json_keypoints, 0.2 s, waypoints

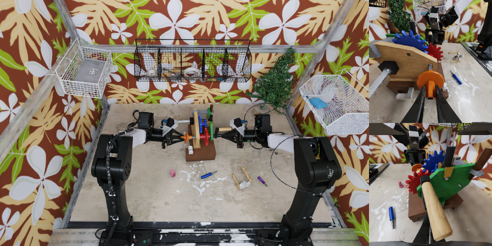R 414 -108 134, 21 94 -28, 98 -21 1, 0. L 401 93 139, 7 -97 -25, -100 -7 2, 16. Camera -125 85 874, 64 -1 -77, -1 -100 0
{"right": {"points": [388.8, -220.3, 167.6, 404.1, -105.7, 134.0, 423.6, -109.9, 134.2]}, "left": {"points": [393.2, 209.0, 168.9, 383.4, 91.8, 139.4, 418.9, 94.4, 138.8]}}

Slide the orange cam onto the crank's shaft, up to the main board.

{"right": {"points": [388.7, -220.1, 167.6, 403.9, -105.5, 133.9, 423.5, -109.8, 134.1]}, "left": {"points": [394.4, 196.9, 169.9, 392.2, 80.3, 140.1, 412.2, 81.6, 140.2]}}
